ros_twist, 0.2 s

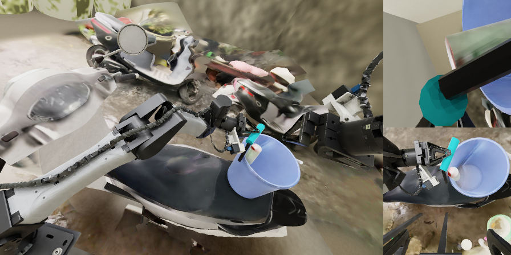R 281 -278 1314, 48 1 -88, -2 -100 -2, 93. L 469 -279 1146, 3 -100 6, 26 -5 -96, 27. Camera 9 5 1504, 70 -8 -70, 20 -93 32

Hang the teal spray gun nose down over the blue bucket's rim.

right_twist: {linear: {x: 0.000, y: 0.000, z: 0.000}, angular: {x: 0.00, y: 0.00, z: 0.00}}
right_gripper: {position: 0.093}
left_twist: {linear: {x: 0.002, y: -0.006, z: -0.039}, angular: {x: -0.02, y: 0.01, z: 0.01}}
left_gripper: {position: 0.000}
